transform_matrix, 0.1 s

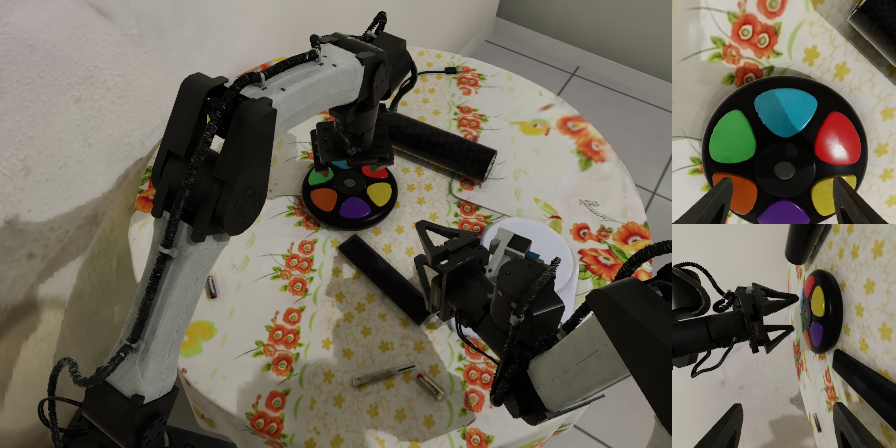R 326 -9 108, 70 69 -16, -11 -11 -99, 64. L 476 131 67, 22 10 -97, 38 -92 0, 72. Camera -120 -2 719, 59 15 -80, 26 -97 0
right matrix: 0.701 -0.115 0.704 0.326 -0.713 -0.111 0.692 -0.009 -0.001 -0.987 -0.159 0.108; gripper: 0.064
left matrix: 0.896 0.385 0.221 0.476 0.373 -0.923 0.096 0.131 0.241 -0.004 -0.971 0.067; gripper: 0.072

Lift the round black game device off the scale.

right gripper: 0.062
left matrix: 0.894 0.385 0.229 0.477 0.374 -0.923 0.089 0.129 0.245 0.006 -0.969 0.055; gripper: 0.064
